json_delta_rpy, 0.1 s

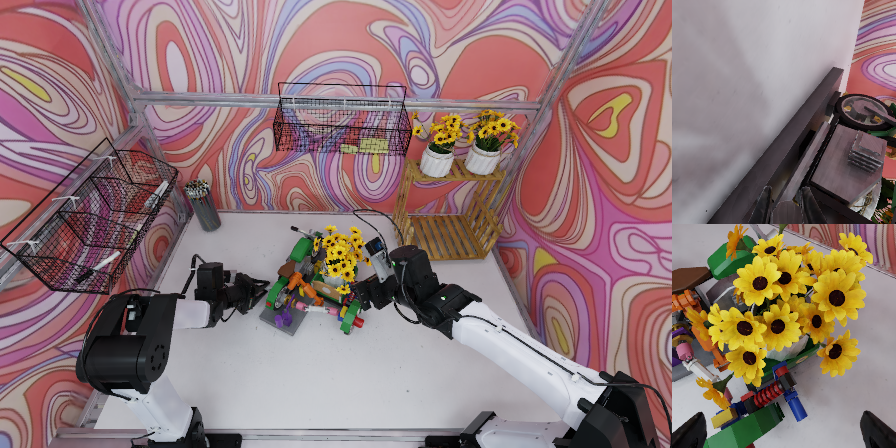R 325 -82 199, 65 45 -62, 57 -82 0, 93. L 392 210 49, 61 -61 -50, 46 -24 85, 17. Camera -90 15 818, 70 -1 -72, 0 -100 2

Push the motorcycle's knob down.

{"right": {"grip": 1.00}, "left": {"grip": 0.12}}
